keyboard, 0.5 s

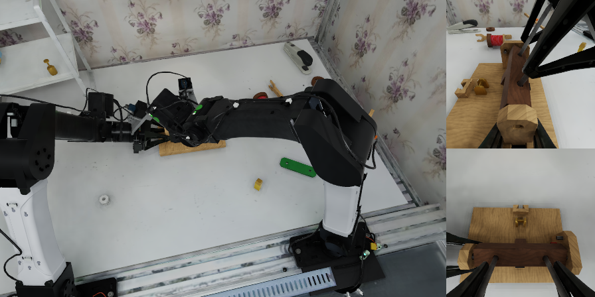R -82 610 470, -11 71 69, 99 -2 17, 72. L -159 663 473, 95 26 15, 16 0 -99, 32. Camera 712, 0 84 54, 100 0 0

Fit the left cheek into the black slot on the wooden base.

R> x41 L> r3 z13
